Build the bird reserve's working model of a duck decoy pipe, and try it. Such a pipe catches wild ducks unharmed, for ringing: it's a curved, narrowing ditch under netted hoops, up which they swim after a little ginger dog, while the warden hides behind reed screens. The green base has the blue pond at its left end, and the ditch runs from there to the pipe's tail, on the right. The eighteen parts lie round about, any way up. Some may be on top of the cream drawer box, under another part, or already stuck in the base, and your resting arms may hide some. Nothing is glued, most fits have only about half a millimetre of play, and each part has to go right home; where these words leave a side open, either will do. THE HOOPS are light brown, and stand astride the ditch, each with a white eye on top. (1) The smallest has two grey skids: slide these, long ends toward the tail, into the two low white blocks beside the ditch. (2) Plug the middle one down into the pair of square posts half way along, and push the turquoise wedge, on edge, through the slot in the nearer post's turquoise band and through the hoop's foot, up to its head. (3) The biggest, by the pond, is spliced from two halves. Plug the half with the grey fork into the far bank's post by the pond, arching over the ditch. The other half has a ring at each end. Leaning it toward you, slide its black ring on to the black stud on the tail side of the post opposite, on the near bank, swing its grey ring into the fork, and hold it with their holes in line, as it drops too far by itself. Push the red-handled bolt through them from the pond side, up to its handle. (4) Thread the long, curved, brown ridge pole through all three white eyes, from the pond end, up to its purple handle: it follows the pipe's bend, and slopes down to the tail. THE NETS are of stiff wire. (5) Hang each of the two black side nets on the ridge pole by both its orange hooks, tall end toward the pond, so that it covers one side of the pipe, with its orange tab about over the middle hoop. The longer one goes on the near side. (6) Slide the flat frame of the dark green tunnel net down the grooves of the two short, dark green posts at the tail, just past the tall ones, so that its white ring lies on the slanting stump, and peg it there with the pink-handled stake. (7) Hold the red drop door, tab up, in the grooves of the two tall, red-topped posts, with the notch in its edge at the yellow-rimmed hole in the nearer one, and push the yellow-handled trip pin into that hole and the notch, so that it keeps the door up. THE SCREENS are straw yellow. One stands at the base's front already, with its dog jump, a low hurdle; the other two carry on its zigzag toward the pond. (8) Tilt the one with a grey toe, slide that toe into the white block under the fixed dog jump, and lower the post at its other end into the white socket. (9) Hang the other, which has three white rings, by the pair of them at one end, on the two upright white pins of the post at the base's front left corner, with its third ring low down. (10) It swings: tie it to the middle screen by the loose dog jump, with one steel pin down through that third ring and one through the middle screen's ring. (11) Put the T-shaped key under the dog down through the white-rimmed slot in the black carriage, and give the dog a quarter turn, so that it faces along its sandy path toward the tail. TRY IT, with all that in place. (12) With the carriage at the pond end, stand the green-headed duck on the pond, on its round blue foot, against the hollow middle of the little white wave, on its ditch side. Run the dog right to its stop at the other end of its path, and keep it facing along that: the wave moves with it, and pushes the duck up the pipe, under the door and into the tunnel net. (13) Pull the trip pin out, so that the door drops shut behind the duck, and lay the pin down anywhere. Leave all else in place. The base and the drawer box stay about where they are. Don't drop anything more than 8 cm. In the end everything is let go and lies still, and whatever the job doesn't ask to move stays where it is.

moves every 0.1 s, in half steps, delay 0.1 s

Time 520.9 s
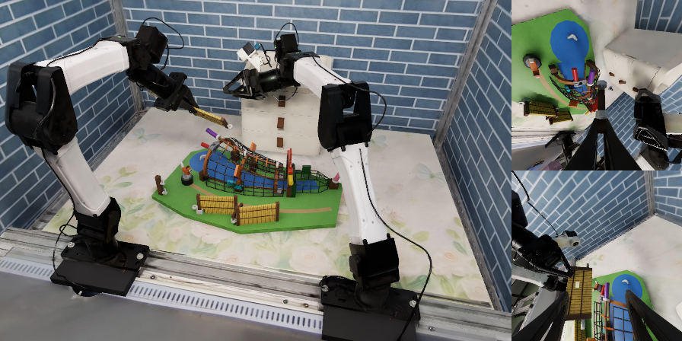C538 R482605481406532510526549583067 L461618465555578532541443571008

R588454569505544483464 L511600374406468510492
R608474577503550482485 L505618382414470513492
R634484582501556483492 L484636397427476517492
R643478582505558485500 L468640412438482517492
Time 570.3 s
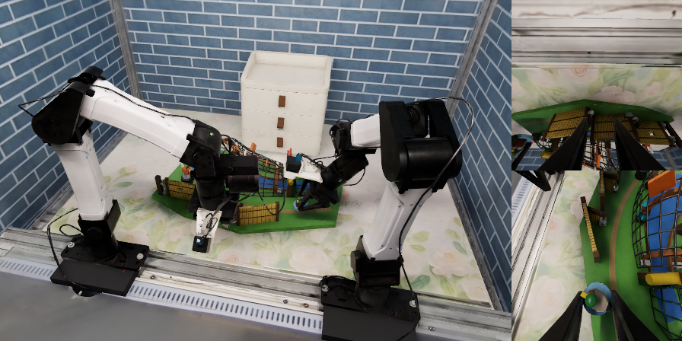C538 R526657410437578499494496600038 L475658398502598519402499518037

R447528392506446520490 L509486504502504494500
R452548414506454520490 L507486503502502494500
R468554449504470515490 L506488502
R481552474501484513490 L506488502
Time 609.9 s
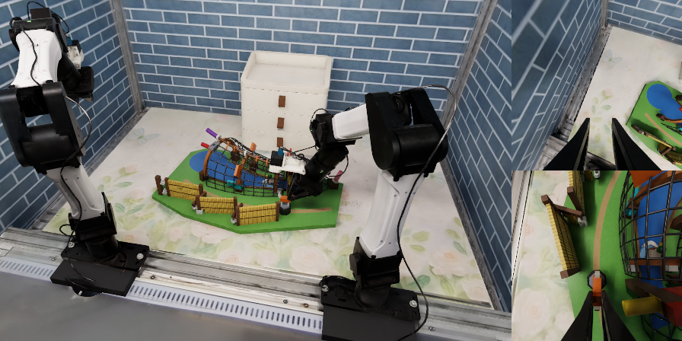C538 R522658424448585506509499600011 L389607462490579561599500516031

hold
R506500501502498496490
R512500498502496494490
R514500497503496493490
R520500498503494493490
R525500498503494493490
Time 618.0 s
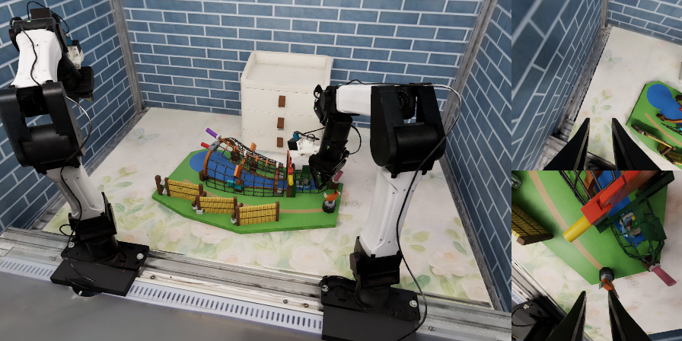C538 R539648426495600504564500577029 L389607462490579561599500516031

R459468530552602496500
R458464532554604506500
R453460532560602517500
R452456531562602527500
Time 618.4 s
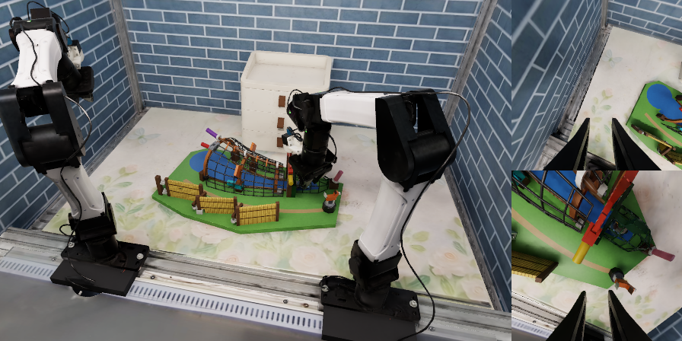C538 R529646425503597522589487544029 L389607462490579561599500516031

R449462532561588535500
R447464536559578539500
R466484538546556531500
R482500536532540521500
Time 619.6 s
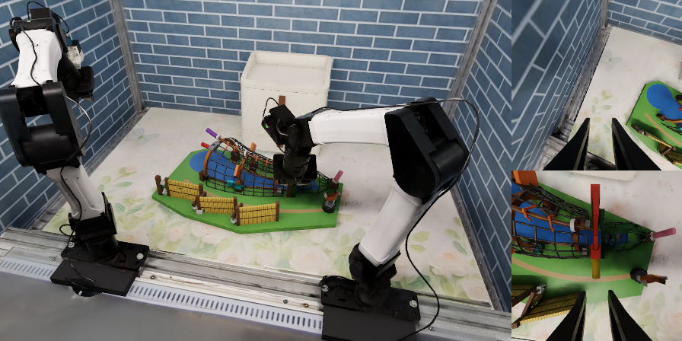C538 R520646427504589546600496500029 L389607462490579561599500516031

R500490511507502503500
R500494504
R500494500
hold
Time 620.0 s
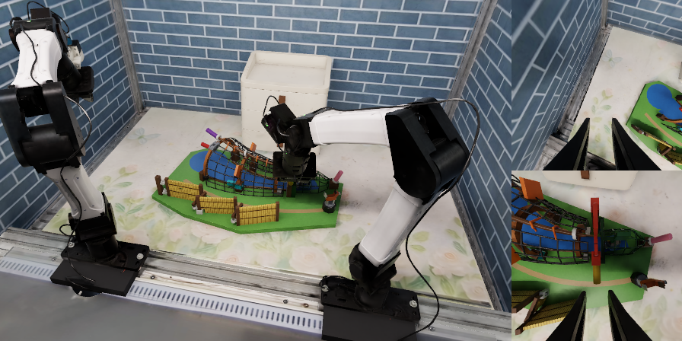C538 R520645429503587549600497499029 L389607462490579561599500516031

hold
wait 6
R499510508500498500500
R497516518502496501500
R495516517
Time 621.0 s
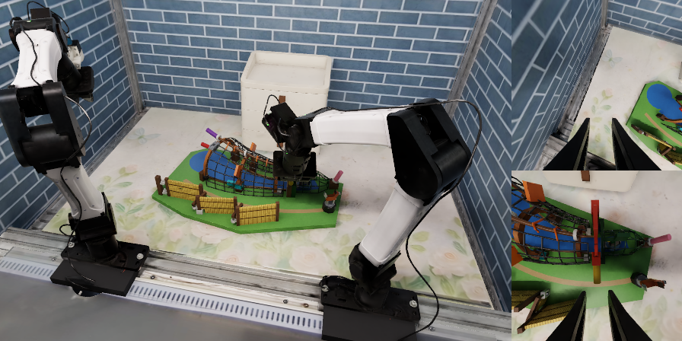C538 R520645429503587550600497499029 L389607462490579561599500516031

R495520522
R493524521
R494528519
R492524514498494499500
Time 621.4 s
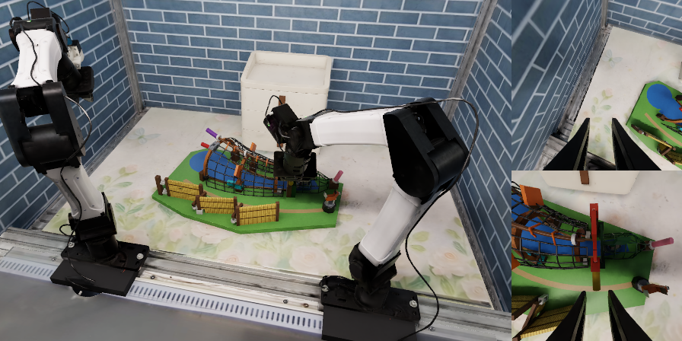C538 R520647431503586551600497499029 L389607462490579561599500516031

R493522512497494501500
R495524511
R498528510496496498500
R499530508494496498500
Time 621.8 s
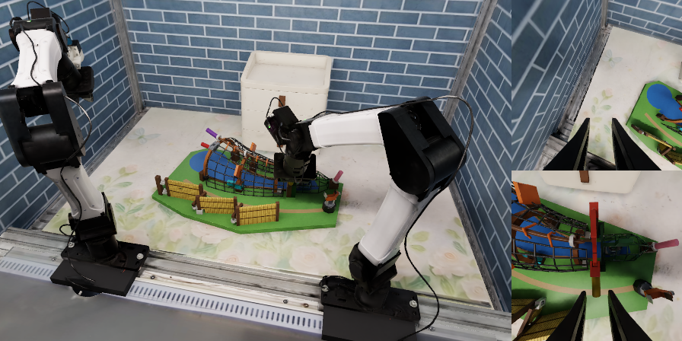C538 R521649432503586551600497499029 L389607462490579561599500516031

R495524507496496498500
R495516507
R496512505
R495512507
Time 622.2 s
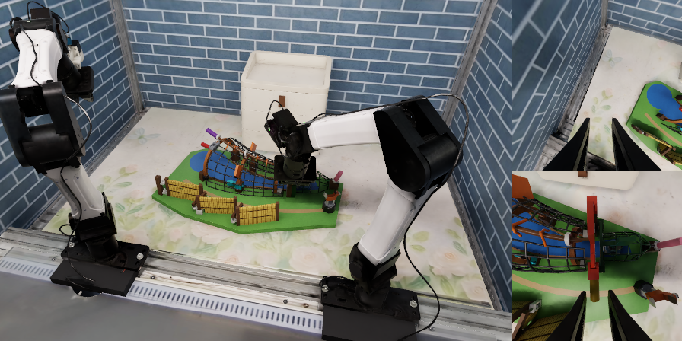C538 R521651432503586550600497499029 L389607462490579561599500516031

R496512505
R496512505
R495510502
R496508500
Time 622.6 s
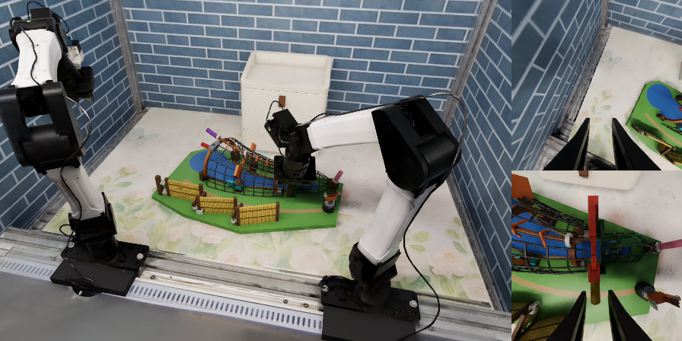C538 R521652433503587550600496500029 L389607462490579561599500516031

R497504501
hold
hold
hold
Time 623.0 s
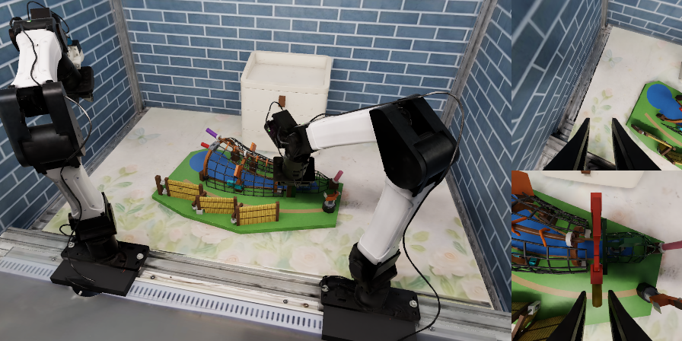C538 R520652433502587549600497501029 L389607462490579561599500516031

R501500498500500500471
R501500498500500500471
R501500498500500500488
R501500498500500500490
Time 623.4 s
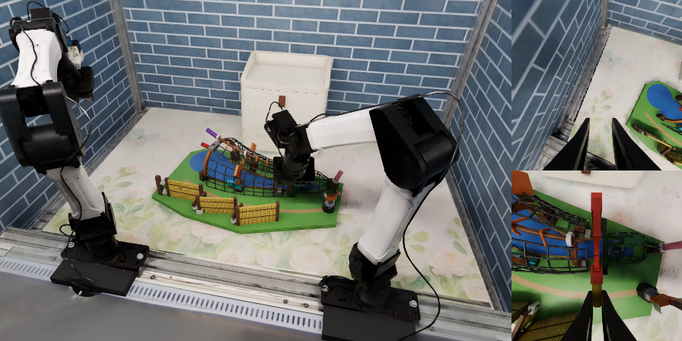C538 R520652433502587550600497501012 L389607462490579561599500516031

R500500500500500500490
R501500498500500500490
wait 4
R501500494
R498502488
R498502484
R501502478
R500502474
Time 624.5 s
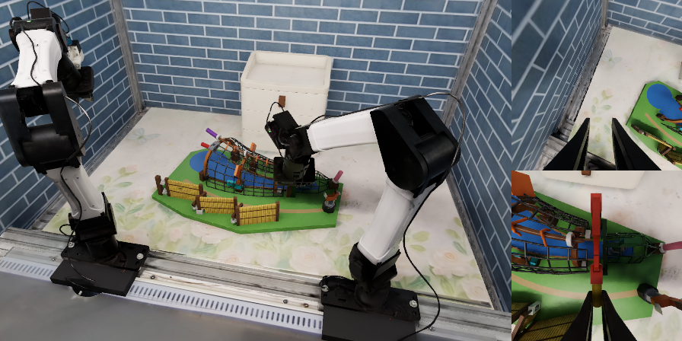C538 R520653433501586551600498501012 L389607462490579561599500516031

R501502472
R501502472
R502502470
R502502470494500498490
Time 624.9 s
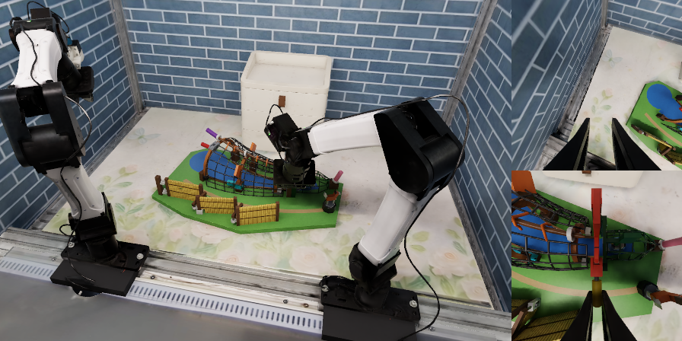C538 R520653431502586551600497501012 L389607462490579561599500516031

R500500470
R500502470
R501500472
R501500477
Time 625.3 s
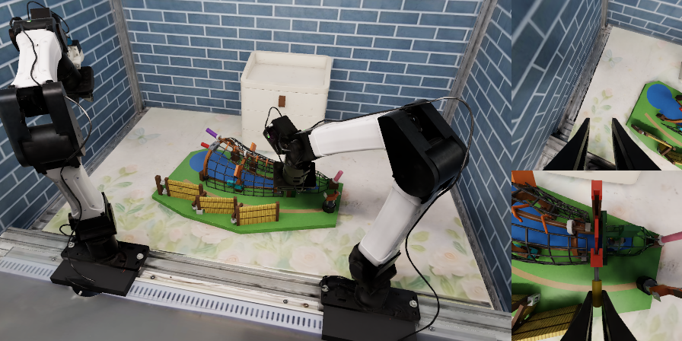C538 R520653428502586551600496502012 L389607462490579561599500516031

R501500483
R498494490
R495490496
R494490498
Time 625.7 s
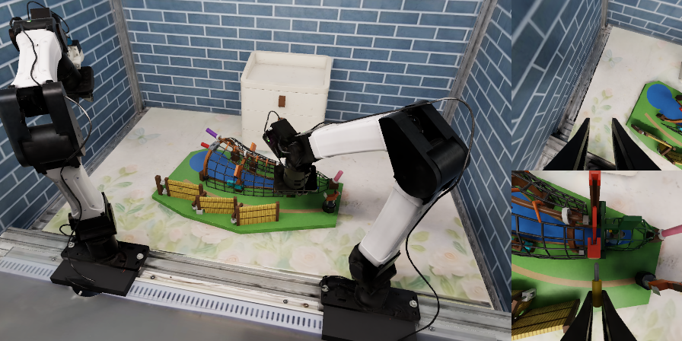C538 R521654426503587549600495502012 L389607462490579561599500516031

R494490498
R494488499
R496490500
R498492504
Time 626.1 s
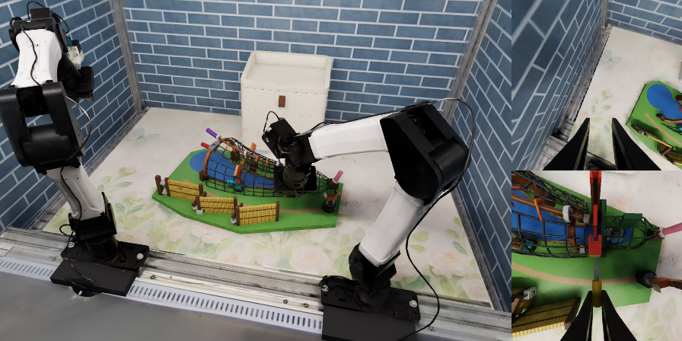C538 R520654425503587548600496502012 L389607462490579561599500516031

R498492506
R498494506
R498494506
R498494506
R498494506
R498496504
hold
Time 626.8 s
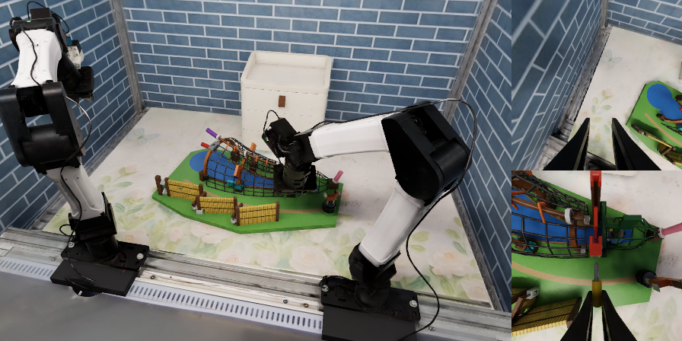C538 R520653425503587549600496501012 L389607462490579561599500516031

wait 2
R498502480497496497490
R495502456493490495490
R482488436495482496490
R478478425496478498490
R486484433496482498490
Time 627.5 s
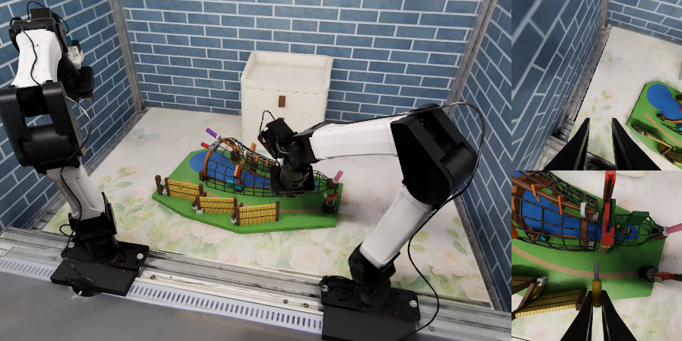C538 R516650420498587549600497509012 L389607462490579561599500516031

R491504426495480496490
R492526418494476493490
R494536414494474493490
R494548419495474496490
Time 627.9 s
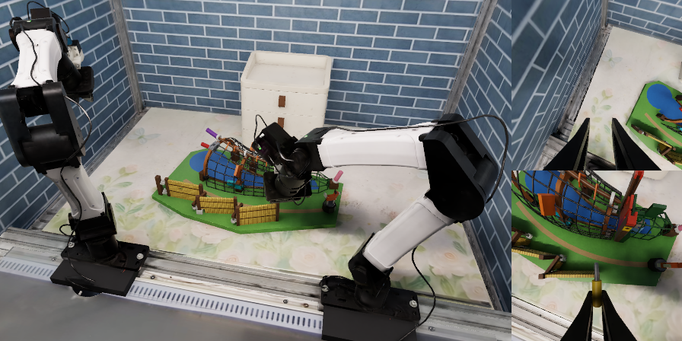C538 R511647407488586549597499525012 L389607462490579561599500516031

R490556428500474500490
R488558436501478503490
R493570451501482503490
R496572468502488501490
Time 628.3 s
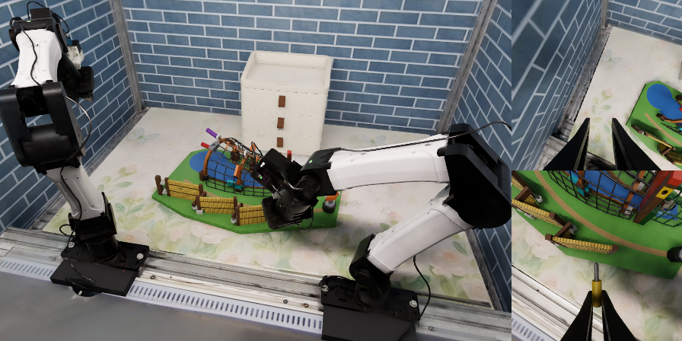C538 R510654395481587546592500539012 L389607462490579561599500516031

R501576477500492500490
R500558485
R504550491501498498490
R505544493499498497490
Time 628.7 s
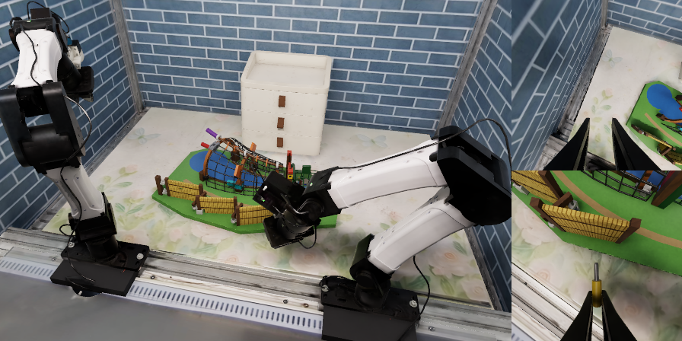C538 R510663392479587545590500543012 L389607462490579561599500516031

R511548494
R513540495498500495490
R511536496
R508534497
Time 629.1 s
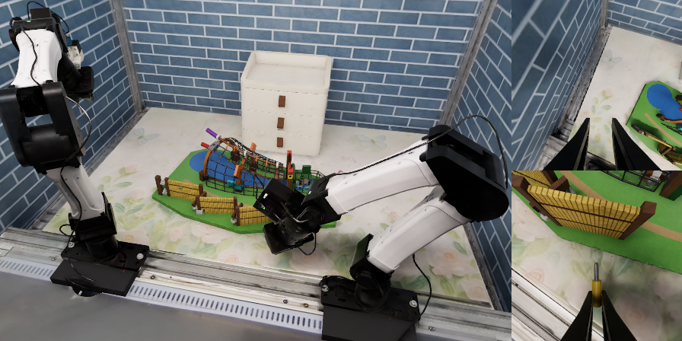C538 R510667392479587545590500543012 L389607462490579561599500516031

R511536496
R514538493499500493490
R516536494499500493490
R518536493497500492490
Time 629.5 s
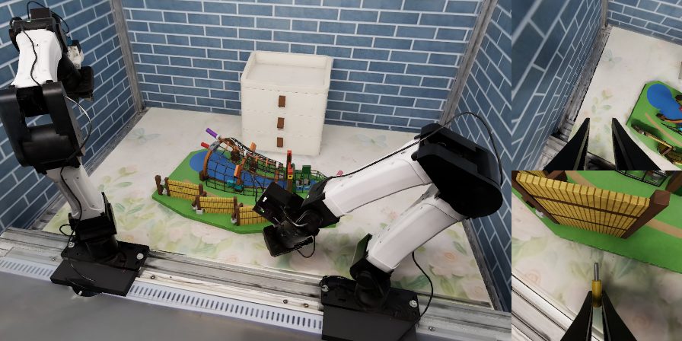C538 R510669392479587545590499543012 L389607462490579561599500516031

R518532493497500492490
R518526495499500493490
R516524494499500493490
R516522494499500493490
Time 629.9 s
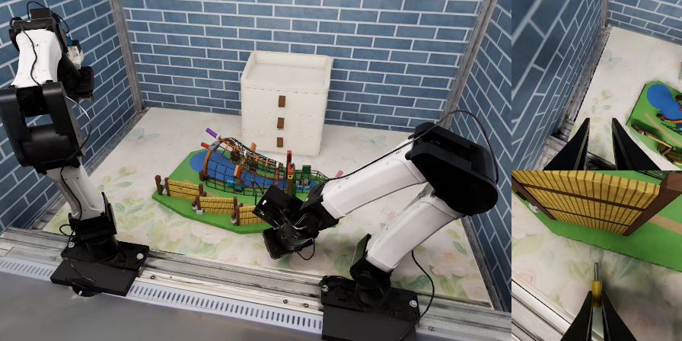C538 R510671392480587545590499543012 L389607462490579561599500516031

R518522495499500493490
R518522493499500493490
R516518494498500495490
R508510497
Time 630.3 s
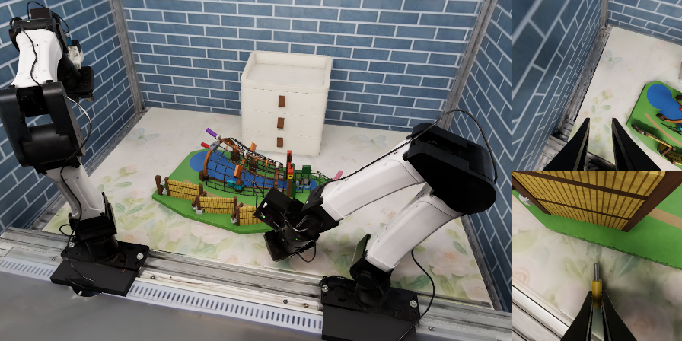C538 R512673391482588544590497544012 L389607462490579561599500516031

hold
hold
hold
hold
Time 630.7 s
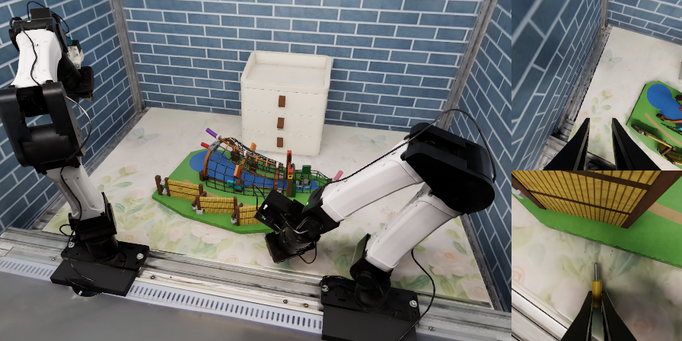C538 R512673391482588544590497544012 L389607462490579561599500516031

hold
R502500501501500498514
R502500501501500498512
R502500501501500498510
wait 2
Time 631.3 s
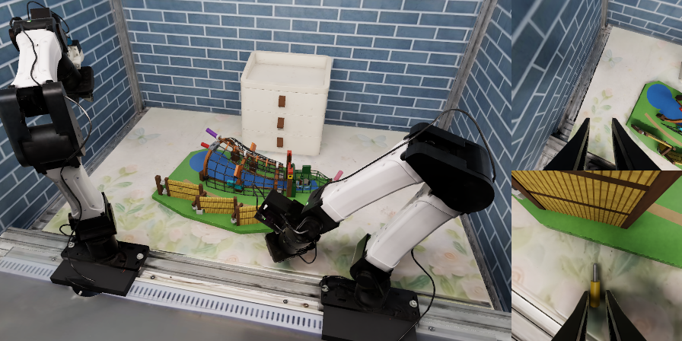C538 R512673391482588544590497543023 L389607462490579561599500516031

hold
R510496491497502497500
R520492485496502494500
R529478473493500491523
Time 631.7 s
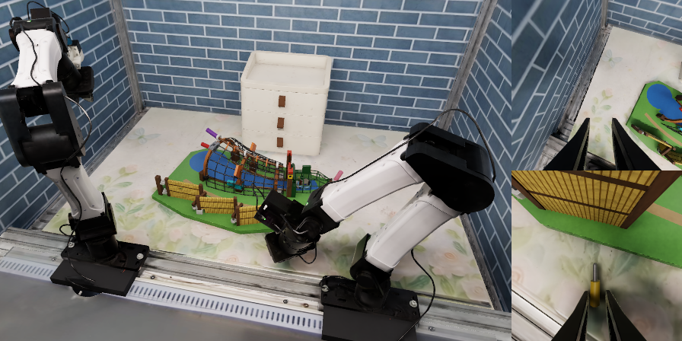C538 R513673390483588544590496543023 L389607462490579561599500516031

R533466469492498488523
R535442485490492489513
R536422503487486490500
R552416525484486491500
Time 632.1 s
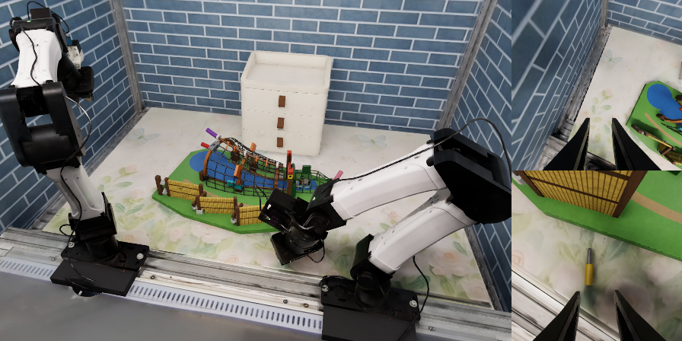C538 R518666389486590541589494545045 L389607462490579561599500516031

R567422531480486491500
R579432523479482493500
R578434512480478496500
R572428499486474503500
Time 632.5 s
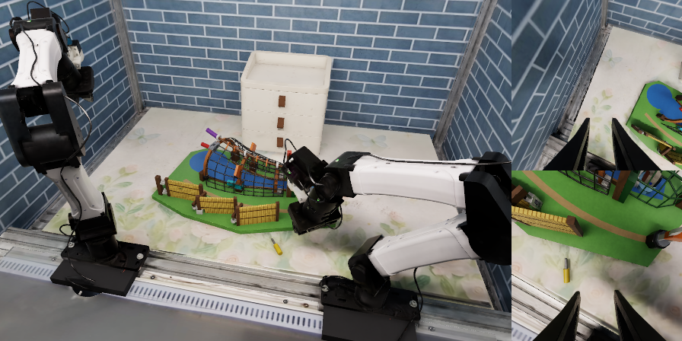C538 R529655397490592537591494540045 L389607462490579561599500516031

R567422492491472507500
R560418482497472512500
R555416474503472512500
R544420469508476512500
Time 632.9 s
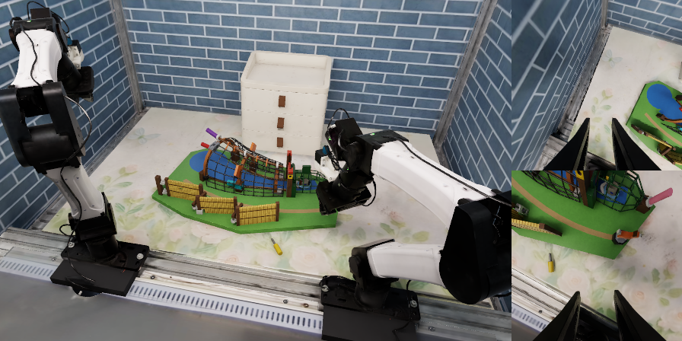C538 R545642399488593536592496540045 L389607462490579561599500516031

R536422468512480512500
R520436474513484510500
R509446480516488509500
R491464485512486507500
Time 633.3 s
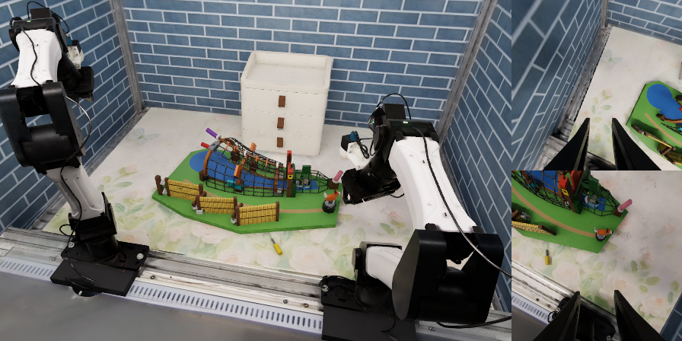C538 R554633397488590542593495538045 L389607462490579561599500516031

R482474490509486508500
R480478496508488508500
R482478501508490508500
R484478502508492508500
